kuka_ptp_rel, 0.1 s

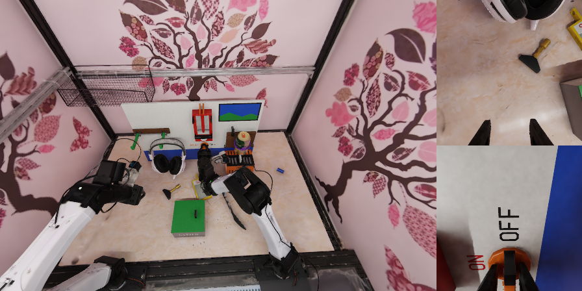R joints 39 133 75 59 39 91, 522 -22 127, 100 0 -1, -1 1 -100, 21. L joints -11 64 58 -56 2 3, 259 244 172, 45 -12 -88, -26 -97 0, 38. Camera -73 -51 817, 66 -4 -75, -5 -100 1

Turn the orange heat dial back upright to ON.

R: PTP_REL {A1 -0.01, A2 -0.07, A3 -0.04, A4 -0.03, A5 -0.01, A6 0.06}
R: GRIP(11.3)
L: GRIP(38.8)
